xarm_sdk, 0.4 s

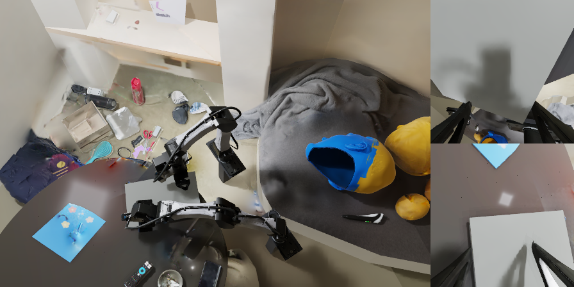R -498 159 29, -36 47 -81, 43 85 30, 92. L -248 203 37, -1 -28 -96, 30 92 -27, 92. Camera -489 -466 1821, 23 38 -90, 85 -53 0
right.set_servo_cartesian([-498.1, 159.3, 28.7, 159.7, -30.3, 163.5])
right.set_gripper_position(849)
left.set_servo_cartesian([-247.8, 203.1, 37.4, -164.2, 4.4, 163.2])
left.set_gripper_position(850)

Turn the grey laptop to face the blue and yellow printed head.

right.set_servo_cartesian([-502.6, 155.2, 35.9, 160.2, -31.7, 159.7])
right.set_gripper_position(846)
left.set_servo_cartesian([-252.6, 206.5, 42.3, -163.2, 3.9, 160.8])
